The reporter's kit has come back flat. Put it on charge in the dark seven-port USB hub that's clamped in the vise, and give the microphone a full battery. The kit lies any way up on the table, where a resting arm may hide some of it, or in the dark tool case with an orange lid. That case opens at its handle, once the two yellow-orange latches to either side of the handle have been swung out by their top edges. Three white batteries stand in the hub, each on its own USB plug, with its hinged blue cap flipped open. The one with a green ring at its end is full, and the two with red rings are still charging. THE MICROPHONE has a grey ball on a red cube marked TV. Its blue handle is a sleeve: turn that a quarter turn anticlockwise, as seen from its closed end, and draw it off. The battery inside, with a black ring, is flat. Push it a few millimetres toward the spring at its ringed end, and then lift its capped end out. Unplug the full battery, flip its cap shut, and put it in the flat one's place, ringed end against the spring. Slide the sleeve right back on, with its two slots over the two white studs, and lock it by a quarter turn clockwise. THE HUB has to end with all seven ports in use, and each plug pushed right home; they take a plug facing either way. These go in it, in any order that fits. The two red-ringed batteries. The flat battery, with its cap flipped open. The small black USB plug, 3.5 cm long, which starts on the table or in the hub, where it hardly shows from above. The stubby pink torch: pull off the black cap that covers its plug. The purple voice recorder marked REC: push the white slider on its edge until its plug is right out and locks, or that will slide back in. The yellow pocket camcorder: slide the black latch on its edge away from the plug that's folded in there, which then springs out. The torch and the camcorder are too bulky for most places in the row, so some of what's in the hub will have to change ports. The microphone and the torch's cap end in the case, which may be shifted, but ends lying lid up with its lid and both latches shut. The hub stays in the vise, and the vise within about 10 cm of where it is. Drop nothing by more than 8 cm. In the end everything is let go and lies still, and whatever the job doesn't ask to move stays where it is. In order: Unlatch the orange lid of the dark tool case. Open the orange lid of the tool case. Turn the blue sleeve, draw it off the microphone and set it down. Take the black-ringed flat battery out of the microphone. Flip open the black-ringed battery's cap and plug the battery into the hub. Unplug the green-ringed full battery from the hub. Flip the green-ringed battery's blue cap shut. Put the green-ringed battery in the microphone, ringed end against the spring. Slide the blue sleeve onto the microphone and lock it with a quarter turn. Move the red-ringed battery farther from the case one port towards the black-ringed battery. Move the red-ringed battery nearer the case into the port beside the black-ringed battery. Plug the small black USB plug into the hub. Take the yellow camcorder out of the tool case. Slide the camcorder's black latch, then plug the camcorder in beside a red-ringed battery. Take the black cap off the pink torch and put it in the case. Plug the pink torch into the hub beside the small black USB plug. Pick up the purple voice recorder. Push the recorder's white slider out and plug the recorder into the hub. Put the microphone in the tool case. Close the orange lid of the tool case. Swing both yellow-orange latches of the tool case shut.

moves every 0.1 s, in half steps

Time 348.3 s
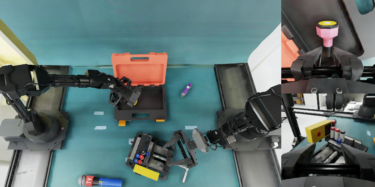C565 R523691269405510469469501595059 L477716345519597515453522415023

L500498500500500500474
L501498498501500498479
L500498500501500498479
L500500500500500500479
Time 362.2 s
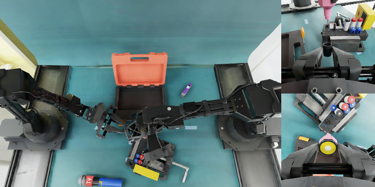C565 R502676291495600499407495464042 L482699298590533471469503405021

R513506488501486487490 L494504498
R507516492500492494490
R505520493500496496490 L496502500
R507524494500496494490 L496502499
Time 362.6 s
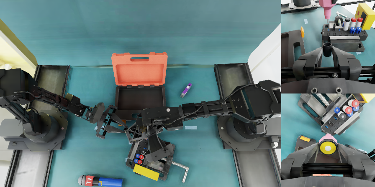C565 R503678291498600499408497461042 L481699298590533471469503405021

R509526493501494492490
R510524491501494492490
R509526493500494494490
R509520495500496494490
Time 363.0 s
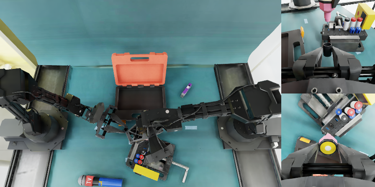C565 R503680290499600499409498459042 L481699298590533471469502405021

R507516494500496494490
R505510493500496494490
R507508494
R505508493
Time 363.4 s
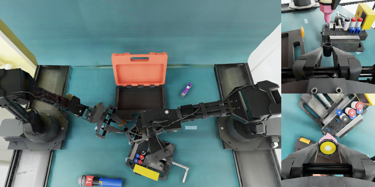C565 R504681290500600499409499459042 L481699298590533471469502405021

R507506494
R502506494
hold
hold
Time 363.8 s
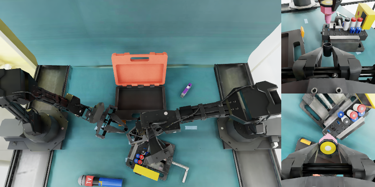C565 R504682290502600499409501458042 L481699298590533471469502405021

hold
R497496501
R498496499
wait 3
R501500498501500503490
R501502496
R503508497
R506514500
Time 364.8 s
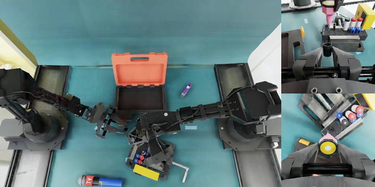C565 R504683289501600499410500457042 L481699298590533471469502405021

R506514500
R506514502
R507512503
R507510503
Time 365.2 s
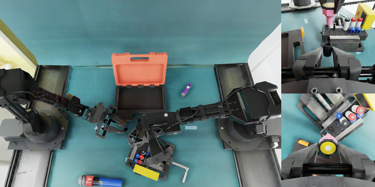C565 R504684289500600499410500457042 L481699298590533471469502405021

R507508503
R507506503
R507506503
R506504502
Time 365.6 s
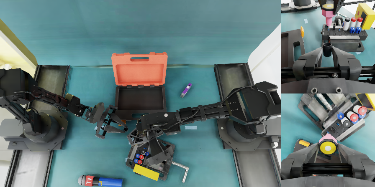C565 R504685289501600499410501457042 L481699298590533471469502405021

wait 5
R500500500
hold
R500502500
hold
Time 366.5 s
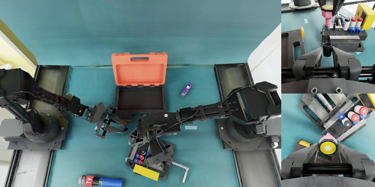C565 R505685289501600500410501457042 L481699298590533471469502405021

R500506500
hold
R500506500
R500508500
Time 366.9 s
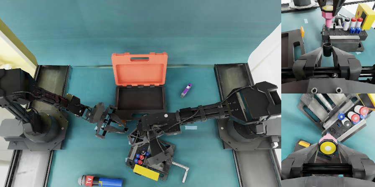C565 R505686289501600500410501457042 L481699298590533471469502405021

R500508500
R500508500
R500508500
R500506500
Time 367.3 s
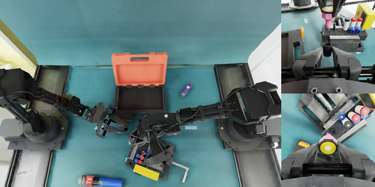C565 R505687289501600500410501457042 L481699298590533471469502405021

R500504500
R500504500
R500504500
R500504500
R500504500
R500504500
R500504500
R500504500
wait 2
R500504500
hold
R502510501
R504518501
R506526500
R508530501500500496490
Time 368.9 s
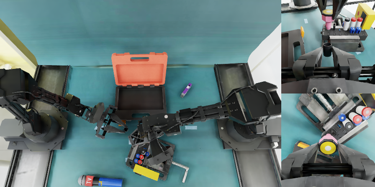C565 R505689289500600500410500457042 L481699298590533471469502405021

R508528501500500494490
R510528502499500491490
R510526502500500494490
R508526501500500494490
R506516500500500496490
R500506500498500499490
R498502499
R496496500499500502490
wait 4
R498498499499500502514
R498500499499500502512
